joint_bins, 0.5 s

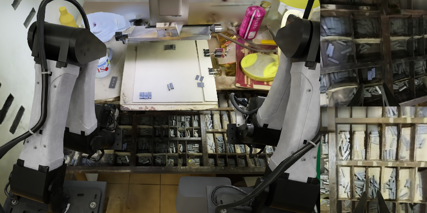R joints -9 137 25 48 -7 -9, 281 -250 -160, 45 6 -89, 5 -100 -4, 13. L joints -13 144 20 61 7 -13, 250 156 -168, 43 -21 -88, -7 -98 20, 25. Camera -88 -20 556, 55 4 -83, 4 -100 -2

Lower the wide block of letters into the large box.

done
